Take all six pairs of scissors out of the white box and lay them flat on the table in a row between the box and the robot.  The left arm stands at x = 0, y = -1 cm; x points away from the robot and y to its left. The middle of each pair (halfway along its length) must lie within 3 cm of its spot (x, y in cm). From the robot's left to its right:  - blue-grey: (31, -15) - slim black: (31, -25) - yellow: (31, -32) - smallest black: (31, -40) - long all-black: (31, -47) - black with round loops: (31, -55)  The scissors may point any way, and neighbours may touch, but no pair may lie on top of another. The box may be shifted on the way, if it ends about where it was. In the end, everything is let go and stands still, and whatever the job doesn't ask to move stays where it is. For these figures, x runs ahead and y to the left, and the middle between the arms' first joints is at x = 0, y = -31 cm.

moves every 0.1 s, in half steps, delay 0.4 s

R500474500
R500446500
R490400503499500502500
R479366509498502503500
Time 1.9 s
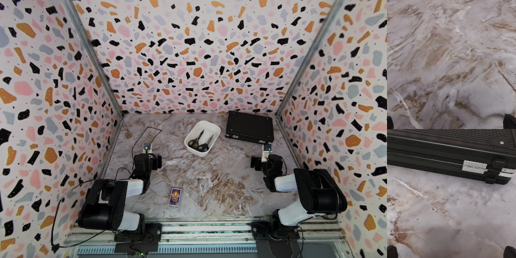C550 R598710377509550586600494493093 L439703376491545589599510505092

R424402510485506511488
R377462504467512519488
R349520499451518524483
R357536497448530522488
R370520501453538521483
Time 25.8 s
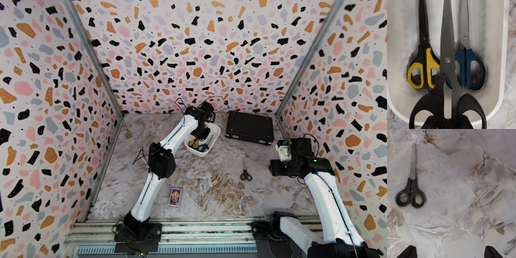C550 R597677342499591542600500502060 L510688396510596527586506449018

L497516505
L499516504
L500514503
L502510501
hold
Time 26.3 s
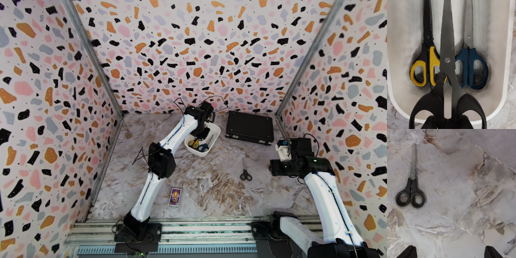C550 R597677342499591542600500502060 L509688396508596527587506451018

L502496501
L502496501
hold
hold
hold
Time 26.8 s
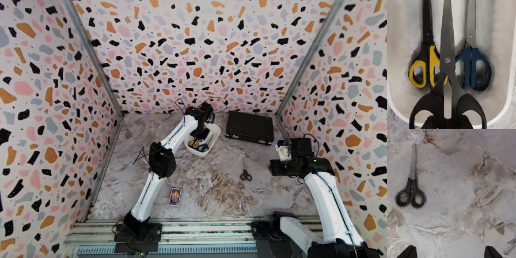C550 R597677342499591542600500502060 L508690397507596526587507451018

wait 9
L515502476500500497490
L529504452
L549504410495498497490
L576484382500498493490
L592474362504496488490
L593476355504492488490
L580510366502488490490
L569546378500484490490
L542588417500484493490
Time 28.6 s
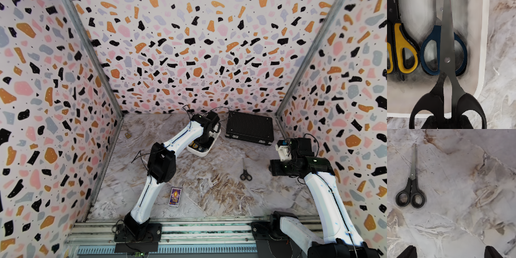C550 R597677342499591542600500502060 L516695382506598521586505450018

L523608457502486494490
L511592495506486492490
L509572511509490491490
L511558512507494493490
L505562506504496498490
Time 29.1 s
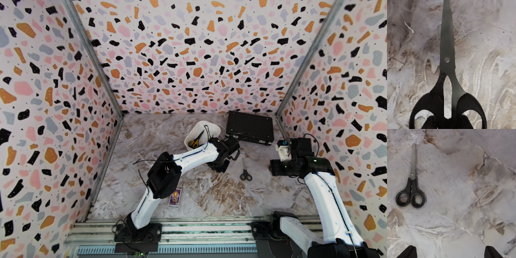C550 R597677342499591542600500502060 L531704354508598518586503449018

L497552500
L492540497
L489526495
L489520495
L486520492498498506490
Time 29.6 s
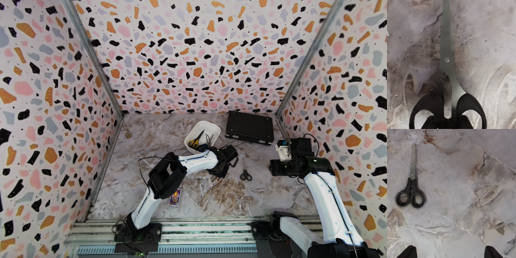C550 R597677342499591542600500502060 L533716355512597522588500452018

L484520491498498506490
L486518492497498505490
L490512493
L497506498
L497504498
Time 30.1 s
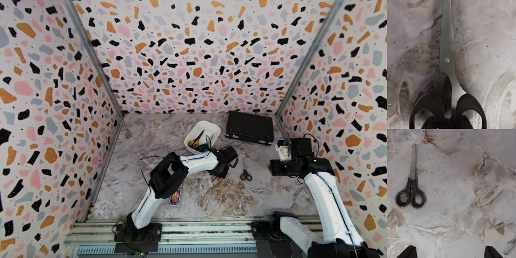C550 R597677342499591542600500502060 L533718356513597523588499453018

L498504499
hold
hold
hold
hold
hold
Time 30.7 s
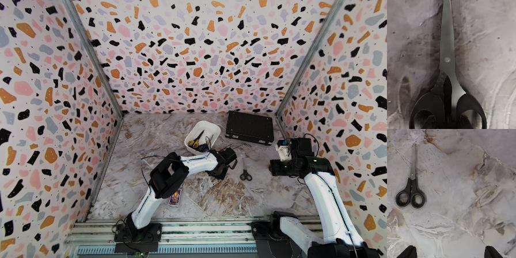C550 R597677342499591542600500502060 L532720355511597522589500454018

L500500500500500500514
L500500500500500500512
L500500500500500500510
hold
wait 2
L500474500
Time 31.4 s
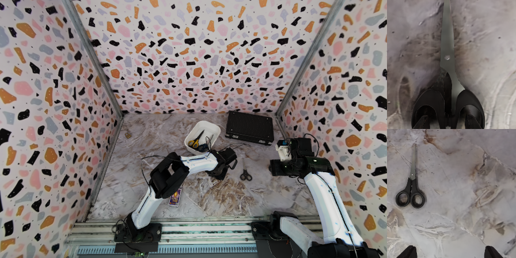C550 R597677342499591542600500502060 L532720355511597522589501454029

L500450500
L490406517
L485366536504500498500
L460364574508502499500
L433376602510504500500
L410416620509506504500
L403446630509508504500
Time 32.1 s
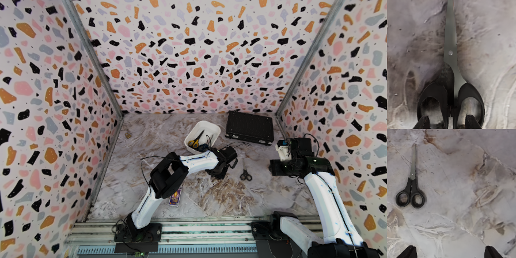C550 R597677342499591542600500502060 L532716356509597521589502454029

L409470629510512507500
L419490629510516507500
L431502618507518507500
L439500607507518505500
L458492580505516503500
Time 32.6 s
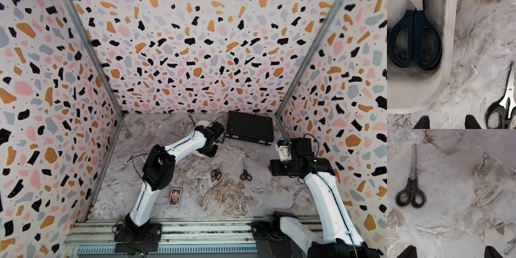C550 R597677342499591542600500502060 L517699380509596527591503459029

L473486559504516501500
L490486527503514500500
L501488508500512500500
L510490497500510500500
L511488498501508498500
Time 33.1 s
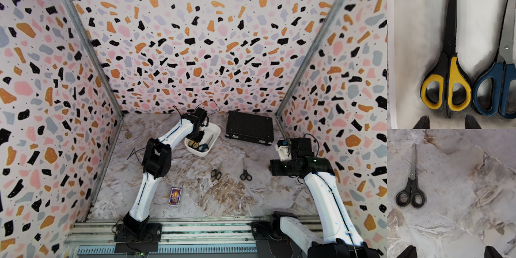C550 R597677342499591542600500502060 L501701404506595532590509457029

L510488500501506498500
L511488498501506496500
L512488501501506496500
L510492500
L506492502
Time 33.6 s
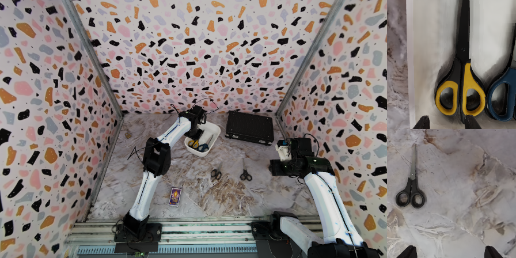C550 R597677342499591542600500502060 L499701406505595532589510455029

hold
hold
hold
hold
L501522498496500502500
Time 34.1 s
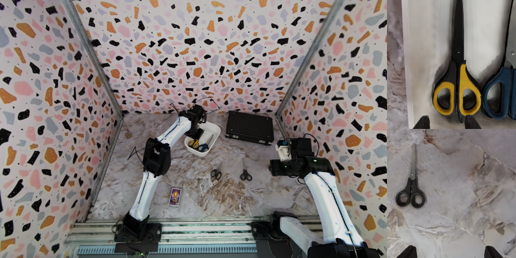C550 R597677342499591542600500502060 L500700406508594532587509452029

L502546494490502503500
L503562492486504502500
L503570492485504504500
L501548496489504502500
L500522497
hold
L499496502
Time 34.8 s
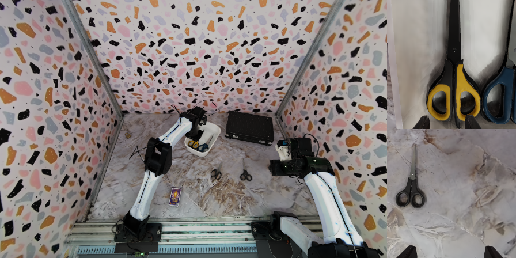C550 R597677342499591542600500502060 L501705406507596528587508451029

L498496503
L496496502
hold
hold
hold
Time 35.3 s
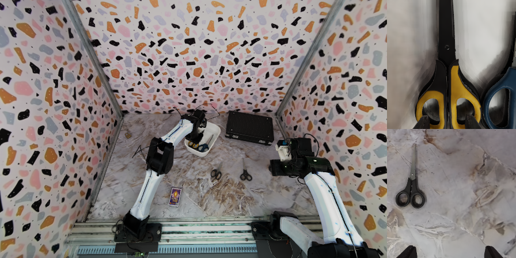C550 R597677342499591542600500502060 L501710405507597524586506449029

L498518496498498503500
L495536494494498508500
L493548493493498510500
L491558491490498510500
L493546493493498507500
L495528494495498507500
L495514497
L495512497
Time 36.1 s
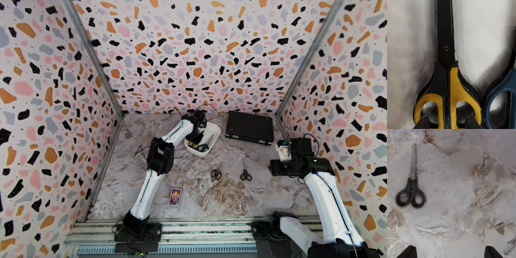C550 R597677342499591542600500502060 L501712405506597523586506449029

L495512497
L495512497
L495512497
L495512497
L497510498
L497506498
L500504497
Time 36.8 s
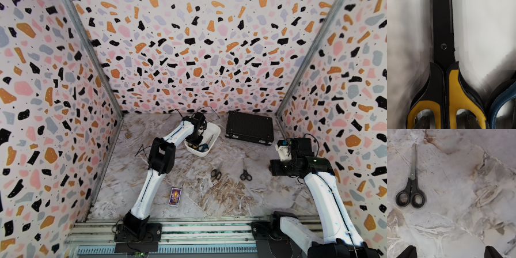C550 R597677342499591542600500502060 L501716404504598521586507449029

hold
hold
hold
L500500500501500498471
L500500500501500498471
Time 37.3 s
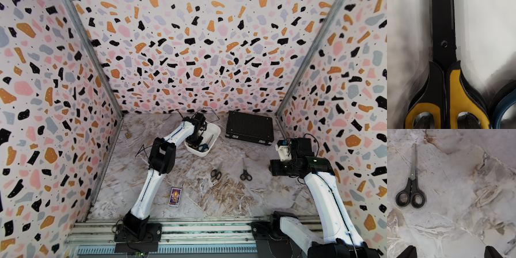C550 R597677342499591542600500502060 L500717404503598520586508449029

L500498500501500498482
L500498500500500500482
L500498500500500500482
L505470496502500497490
L512442494505500496490
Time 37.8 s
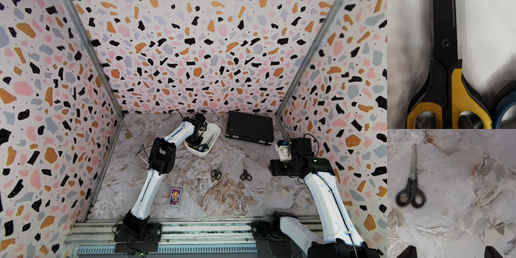C550 R597677342499591542600500502060 L501717404503598520586508449020

L523396485509500494490
L535348478513502492490
L539330469518500488490
L539330459520498485490
L519372462515496489490
L504422481509496494490
L497462498505496496490
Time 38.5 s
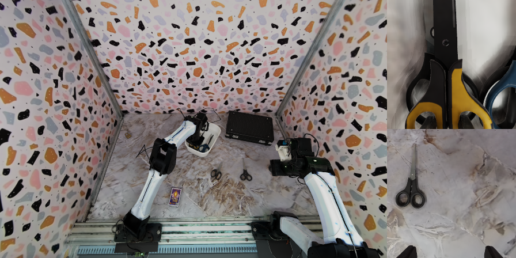C550 R597677342499591542600500502060 L503712401502598519586509449020

L490478503
L493478507
L493478507504498498490
L493478507
L495478507506498499490
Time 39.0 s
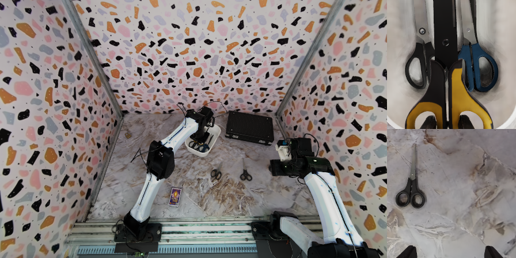C550 R597677342499591542600500502060 L508695395506597525586507449020

L500478507507500497490
L504478505507500497490
L505478503505500496490
L505480503505500496490
L505484503
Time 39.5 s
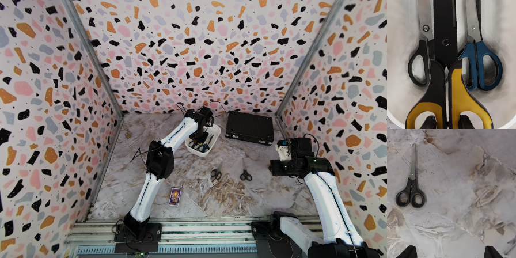C550 R597677342499591542600500502060 L507696395505597524586508450020

L503492502
hold
L503504500
L501506498
L501506498
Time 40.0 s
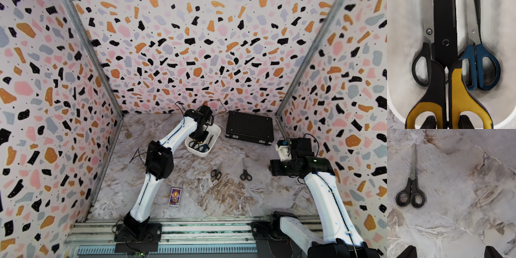C550 R597677342499591542600500502060 L507693396507596527586508450020

L501506498
L501506498
L501506498
L501506498
L501506498
L500504500
L498506499
L501504474
L507502449496498499490
L509492408493494500490
L523474384497492498490
L528468360496488495490
L524470351496484495490
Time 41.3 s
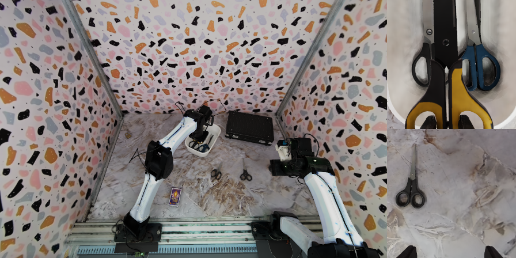C550 R597677342499591542600500502060 L506694394506597526587508451020

L519482352495482497490
L514494351491480499490
L508550391493480500490
L504602429494482501490
L500632473497486500490
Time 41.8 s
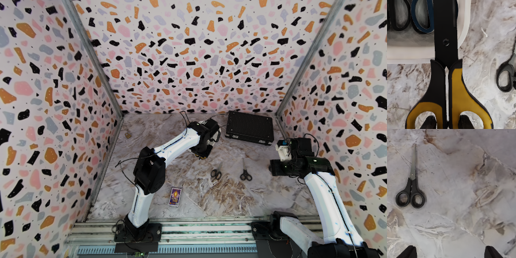C550 R597677342499591542600500502060 L511690366506598520588505453020

L503632502501488498490
L512602518505494496490
L511588522505496496490
L501574523
L492566521
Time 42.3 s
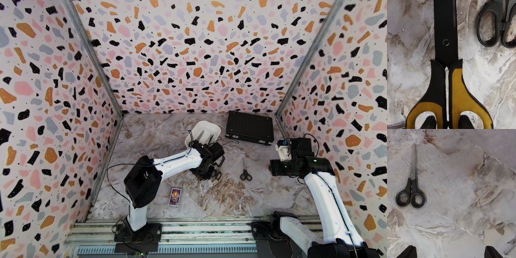C550 R597677342499591542600500502060 L511703345503599515591504458020

L490550517
L490536510
L492528504497502508490
L490526500497502508490
L488526499496502509490
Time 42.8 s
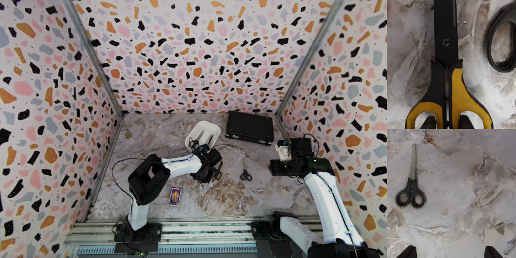C550 R597677342499591542600500502060 L512716348507598518592501461020

L488524499496502509490
L487522498496502509490
L490512500498502506490
L493502500
L496500499
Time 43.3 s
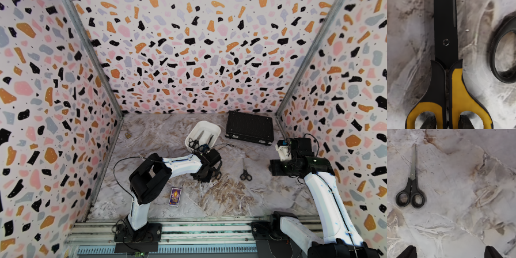C550 R597677342499591542600500502060 L512718349507598519592501461020

hold
hold
L498500499500500500514
L500500500500500500512
L500500500500500500510
